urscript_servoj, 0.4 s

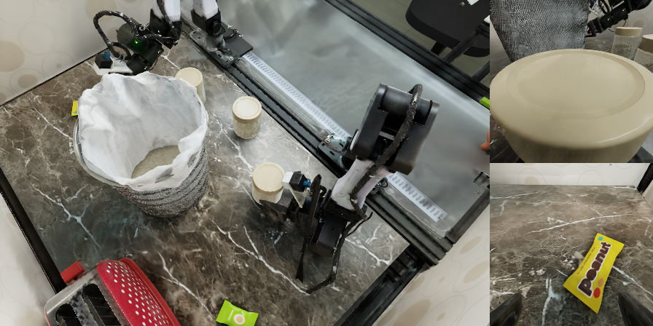R joints 4 90 22 38 7 1, 374 -297 66, 87 -7 -49, -6 -100 3, 94. L joints 22 108 22 -4 82 90, 228 218 43, 38 -91 -14, -92 -39 -1, 78. Camera 479 406 792, -30 -34 -89, -75 66 0
servoj([0.0678, 1.5748, 0.3831, 0.6692, 0.1260, 0.0206]) # right
rq_move(0) # right
servoj([0.3922, 1.8809, 0.3856, -0.0742, 1.4333, 1.5768]) # left
rq_move(44) # left

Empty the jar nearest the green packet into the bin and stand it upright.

servoj([0.0848, 1.4601, 0.4172, 0.4774, 0.1096, 0.1256]) # right
servoj([0.3428, 1.3240, 0.3557, -0.2301, 1.2448, 1.2678]) # left
rq_move(81) # left
